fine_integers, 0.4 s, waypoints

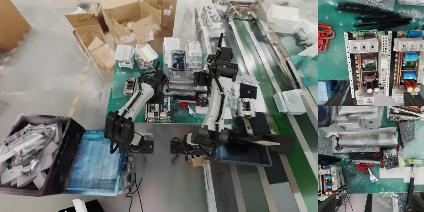R 272 -203 301, 46 0 -89, -3 -100 -2, 94. L 231 61 148, 18 0 -98, 2 -100 1, 77. Camera -185 36 905, 46 -1 -89, 2 -100 2
27168,-20285,30101,-30406,608,-7400,9400,23118,6074,14793,31245,341,2759,7687

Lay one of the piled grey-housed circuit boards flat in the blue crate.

27167,-20285,30101,-30406,608,-7401,9400,23231,6152,9036,31813,592,3107,7590
